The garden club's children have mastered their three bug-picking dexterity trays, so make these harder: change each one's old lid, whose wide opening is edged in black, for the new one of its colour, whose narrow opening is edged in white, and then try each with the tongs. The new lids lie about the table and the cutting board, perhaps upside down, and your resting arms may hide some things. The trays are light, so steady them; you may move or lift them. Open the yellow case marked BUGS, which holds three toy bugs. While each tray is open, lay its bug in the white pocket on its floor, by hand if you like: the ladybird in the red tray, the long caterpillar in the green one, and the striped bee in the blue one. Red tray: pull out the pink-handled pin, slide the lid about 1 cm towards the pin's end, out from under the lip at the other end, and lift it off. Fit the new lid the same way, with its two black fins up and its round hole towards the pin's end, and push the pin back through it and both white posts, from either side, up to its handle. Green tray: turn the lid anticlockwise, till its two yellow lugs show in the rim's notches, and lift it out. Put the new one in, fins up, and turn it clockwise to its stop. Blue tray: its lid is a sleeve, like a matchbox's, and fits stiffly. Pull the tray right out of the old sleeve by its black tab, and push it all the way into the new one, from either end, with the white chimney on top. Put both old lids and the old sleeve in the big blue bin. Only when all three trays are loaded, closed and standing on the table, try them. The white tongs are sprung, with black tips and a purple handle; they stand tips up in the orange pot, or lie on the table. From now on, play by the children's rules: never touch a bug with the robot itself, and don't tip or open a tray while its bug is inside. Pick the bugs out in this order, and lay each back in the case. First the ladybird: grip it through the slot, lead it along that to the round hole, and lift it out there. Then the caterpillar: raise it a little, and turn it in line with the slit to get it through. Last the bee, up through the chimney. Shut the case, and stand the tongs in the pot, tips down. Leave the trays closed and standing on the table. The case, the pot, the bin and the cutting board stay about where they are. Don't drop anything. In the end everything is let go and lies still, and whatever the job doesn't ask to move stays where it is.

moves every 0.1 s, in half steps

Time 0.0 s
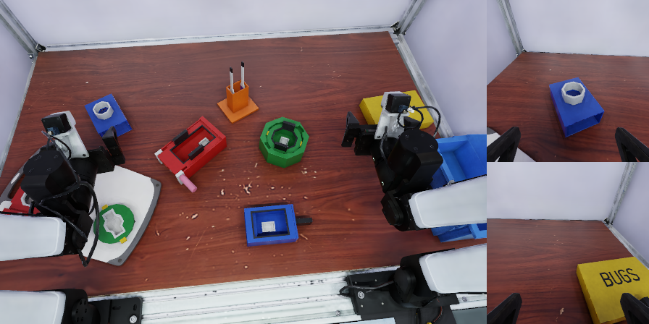C564 R573631344503521598600492498095 L415633333482525595598499519096

R494472516494498501500 L503472514494502499500
R487446531486498501500 L507444529488502499500
R480426536476496502500 L511424533476504496500
R477436528464494502500 L516436526462506494500
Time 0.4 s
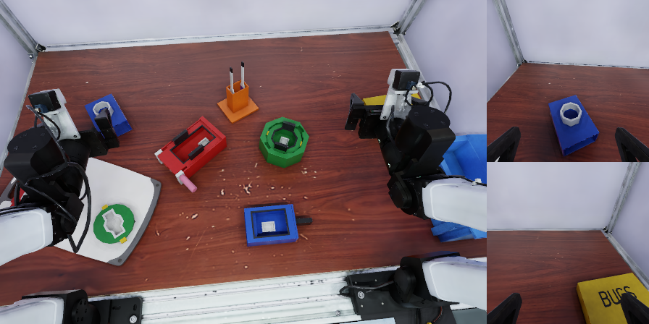C564 R572618350503521598600493498095 L415620338482525595598499518095

R476484496438492502500 L523480492438508492500
R473514469421490502500 L529512467423510490500
R474516433411490503500 L535514427411512489500
R475506403407490503500 L536506397407512487500
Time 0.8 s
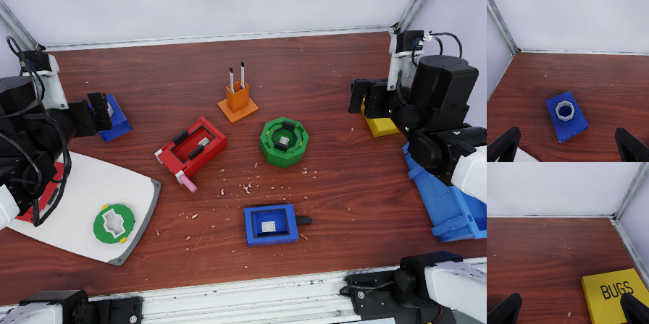C564 R568611349499548588600494504095 L419611337487550586599500515095

R481502367403492503500 L536500363405510487500
R485500342399494502500 L536500339403510486500
R494506339409496501500 L532508336411508489500
R499506345419498502500 L527508346421506490500
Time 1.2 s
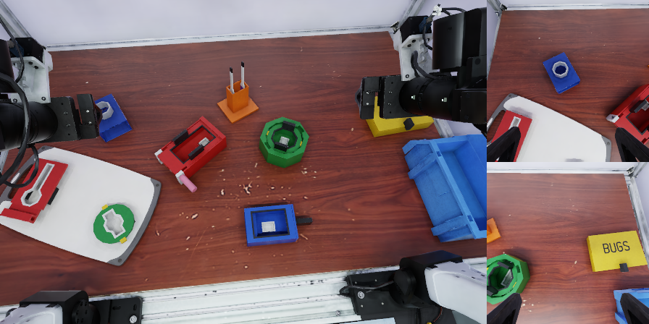C564 R566605334496577563600498509095 L423606321494578562600500510095

R501518384442498500500 L518516383442502492500
R500516422462500500500 L512516421462500494500
R496512455478500502500 L507514452478500496500
R496502478488500503500 L507504475488500497500
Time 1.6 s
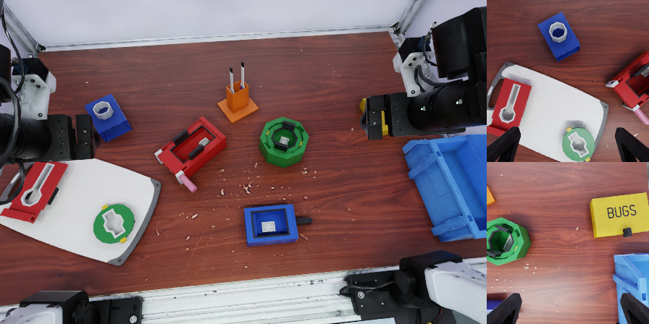C564 R567608322497588547600499509095 L424608311495589546600500509095

R495494489 L506496484494500497500
R494490495 L505494490
R496490498 L505492494
R496494500 L504492498
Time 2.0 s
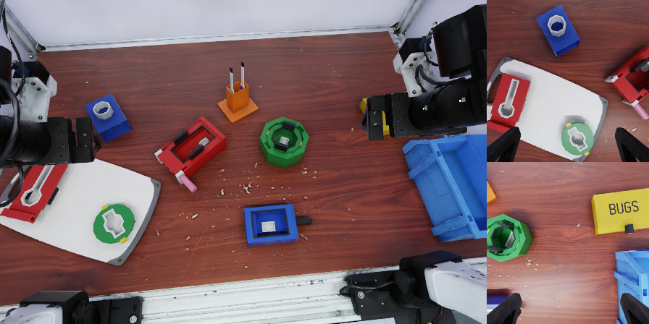C564 R566607321496589545600500509095 L425608309496590544600500509095

L502494500
hold
hold
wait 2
L505480507500506500500
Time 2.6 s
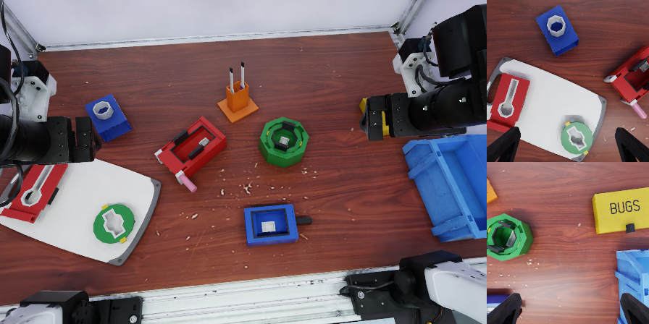C564 R566607321496589545600501509095 L425607309496590544600499509095

L511460513498510502500
L529462527493524505500
L545482533485536509500
L569518539473552513500
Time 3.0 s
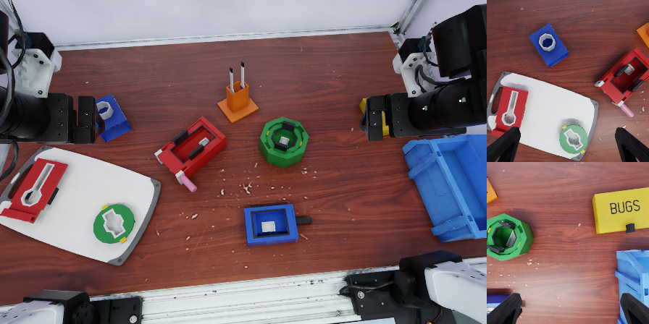C564 R566607321496589545600501509095 L430600315500590544600501498095

L584538546468562515500
L602562548468570517500
L608578545468574517500
L607596535470572517500
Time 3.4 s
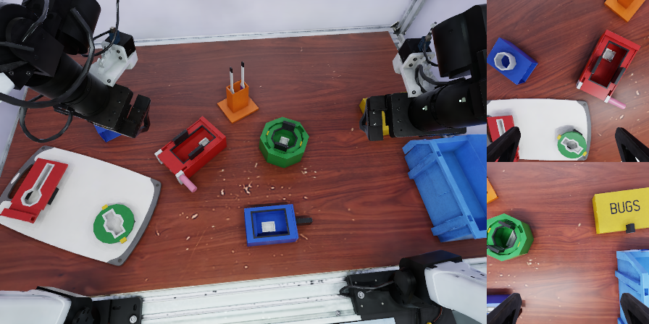C564 R566607321495589545600501509095 L447609324506596528593505464095

L604606530474568516500
L587616519479560512500
L575620515485552511500
L551614509491538505500
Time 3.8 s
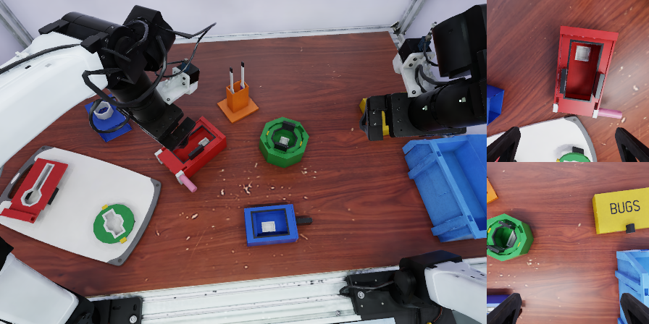C564 R566607321495589545600501509095 L462625326506599515578505438095

L532616499493528505500
L514582497496518504500
L506548503498510502500
L503524506500506500500
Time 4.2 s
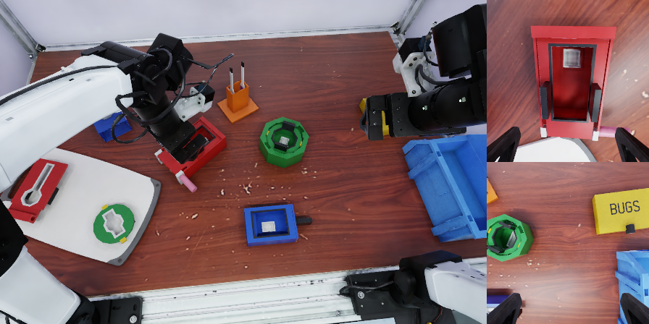C564 R566607321495589545600501509095 L465635326506599513573504432095

L500520500
L497522494496504502500
L497522492494504501500
L495522491494504503500
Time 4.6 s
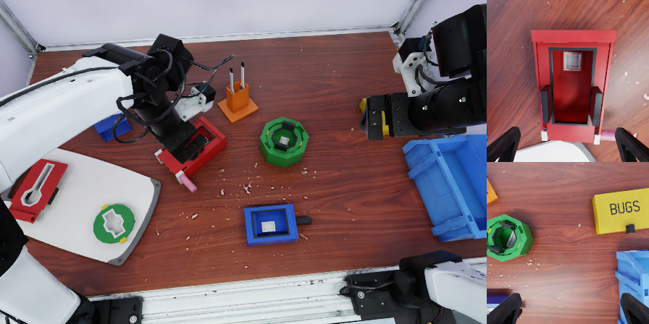C564 R566607321495589545600501509095 L465636327506599513572505431095

L497516494496502502500
L496510496
L498504498
hold
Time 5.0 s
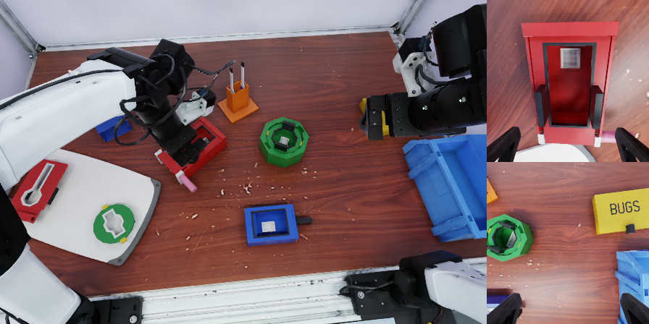C564 R566607321495589545600501509095 L465638326506599512571504430095

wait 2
L496530500489500505500
L492560499481498508500
L492576499479498510500
L496566504481498508500
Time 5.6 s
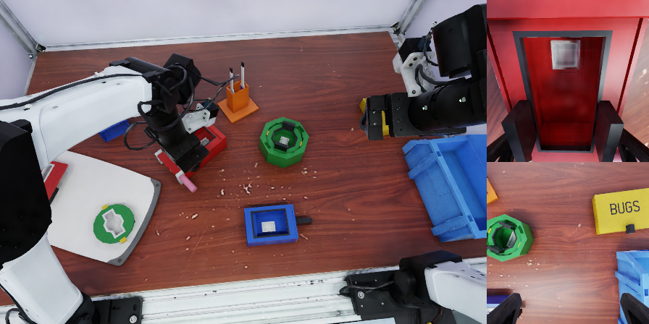C564 R566607321495589545600501509095 L464648324501600501571500430095

L499528508492498503500
L501504512
L501490512
L499488512
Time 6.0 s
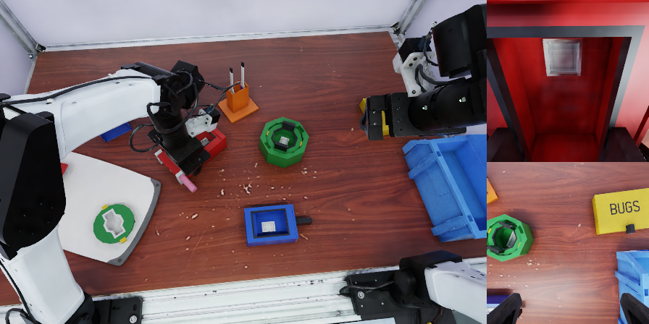C564 R566607321495589545600501509095 L464652324500600498571499430095

L499488512
L499488510
L499490508
L498496500
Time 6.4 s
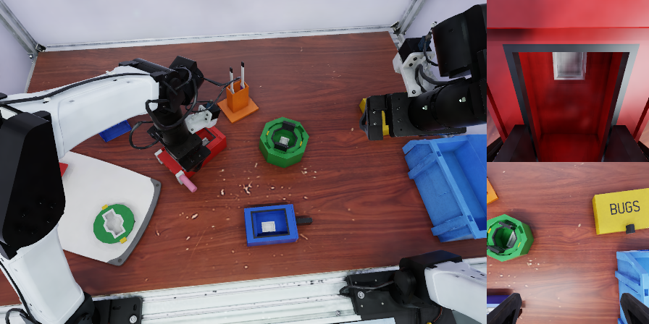C564 R566607321495589545600501509095 L464650326501600500572499430095

L496498496
L496500496
L498500496
hold
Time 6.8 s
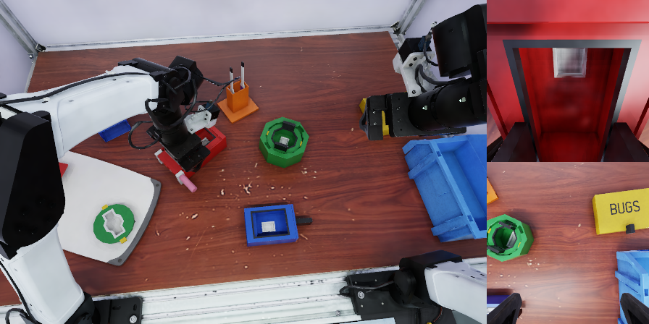C564 R566607321495589545600501509095 L464650326501600499572499430095

hold
L500500500500500500480
L500500500502500500480
L500500500502500500489
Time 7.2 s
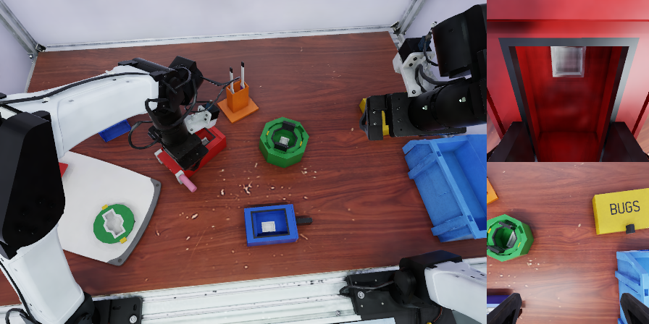C564 R566607321495589545600501509095 L464650326501600499572499430084

L500500500502500500492
L500500500502500500492
L500500500502500500492
hold
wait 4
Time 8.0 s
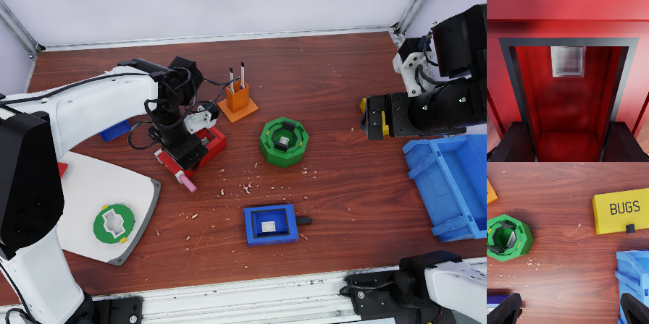C564 R566607321495589545600501509095 L464650326501600499572499430084

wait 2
L500488496
L501474492500502500490
L491466469
L483458448
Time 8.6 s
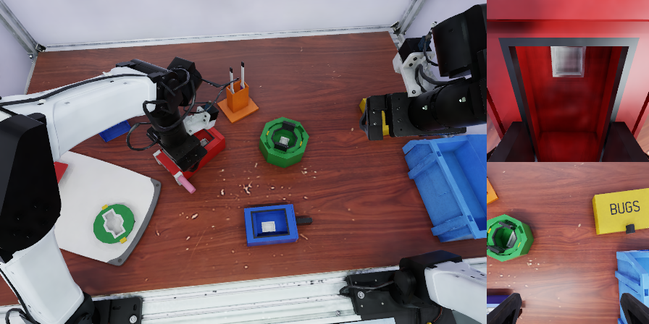C564 R566607321495589545600501509095 L463650323500600499572499430084

L478448419500506500490
L479442407500508500490
L491450411500512500490
L500460420500514500490
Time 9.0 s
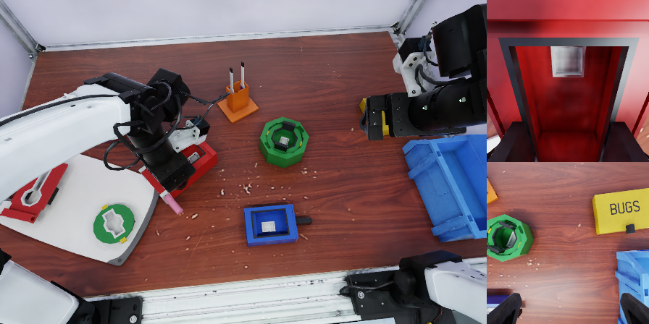C564 R566607321495589545600501509095 L460642310501600500569500428084

L512474441498516500490
L519484454498514500490
L530492477498514500490
L539498490500514500490
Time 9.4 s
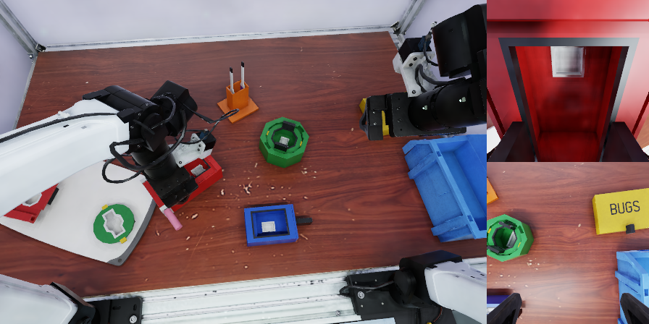C564 R566607321495589545600501509095 L463641303500600500564499423084

L552508519500512500490
L564520544500512500490
L568526567502508500490
L567526575504504498490
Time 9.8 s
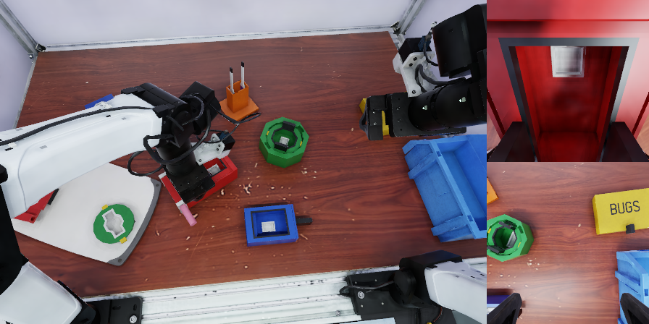C564 R566607321495589545600501509095 L471646308499600498559499419084

L547510555
L529500533
L515492514
L511490509
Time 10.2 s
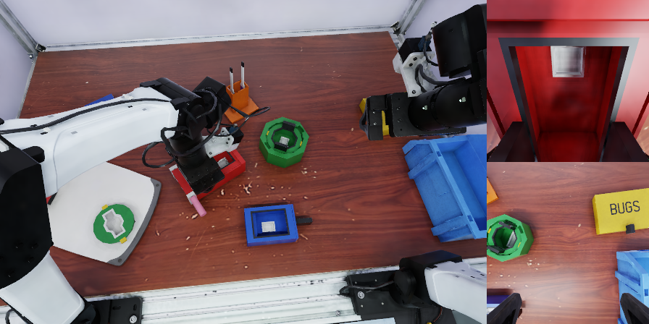C564 R566607321495589545600501509095 L475648312500600499559500419084

L511490509
L511490509
L507494507
hold
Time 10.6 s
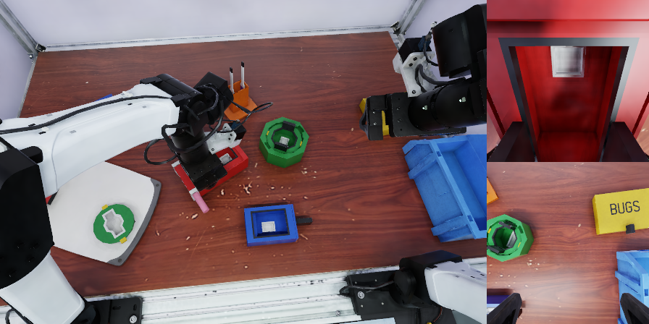C564 R566607321495589545600501509095 L476646314501600501559500419084

L498504496
L498502496
hold
hold
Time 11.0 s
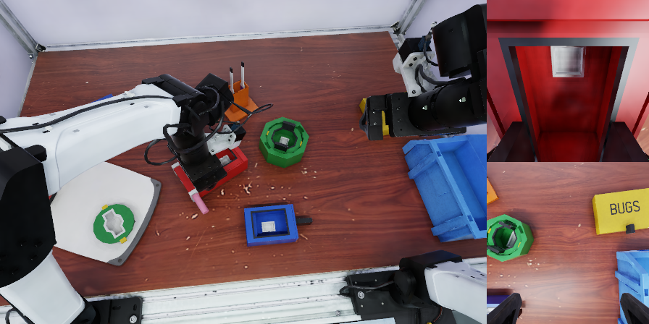C564 R566607321495589545600501509095 L476647313500600500559500419084

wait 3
L500506502
L500512502498500498490
L498518502
L498522504
L500526504
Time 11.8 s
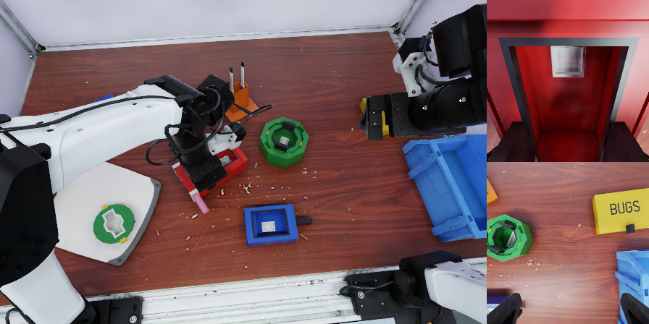C564 R566607321495589545600501509095 L476648314500600500559500419084

L498526500
L496522498
L496516498
L496514498
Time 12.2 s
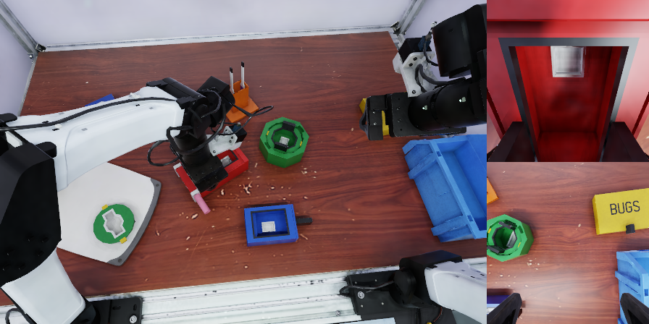C564 R566607321495589545600501509095 L476649314500600500559500419084

L496514498
L496512496
L496510496
L496506498
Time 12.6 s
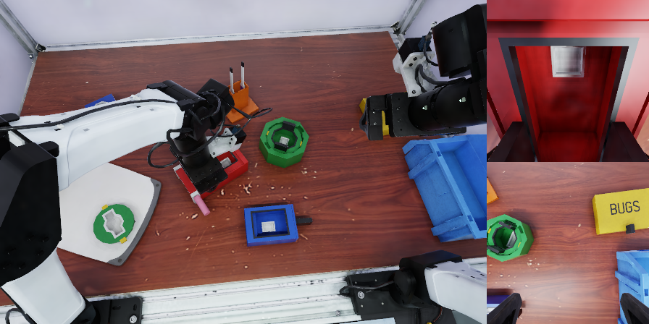C564 R566607321495589545600501509095 L476650313500600499559499419084

L498504500
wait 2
L500500500
hold
L500500500498500500514
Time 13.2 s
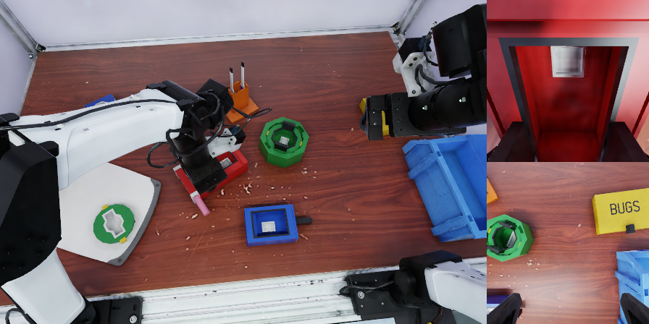C564 R566607321495589545600501509095 L476650313501600499558499419084

L500500500498500500512
L500500500500498500509
hold
hold
